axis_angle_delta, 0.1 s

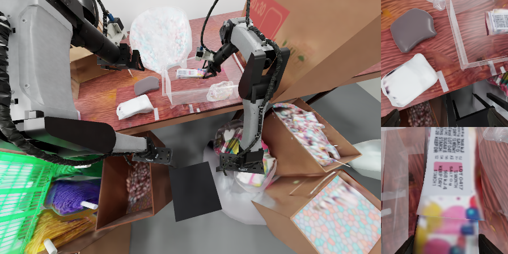R 452 -17 165, 2 63 -78, 99 10 10, 65. L 273 271 317, 47 -1 -88, -1 -100 1, 93. Camera -83 -16 585, 41 9 -91, 10 -99 -5

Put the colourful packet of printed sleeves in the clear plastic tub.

right position: -0.6 2.7 -2.5; rotation: 0.19 0.06 0.98 7.8; gripper: 2.4
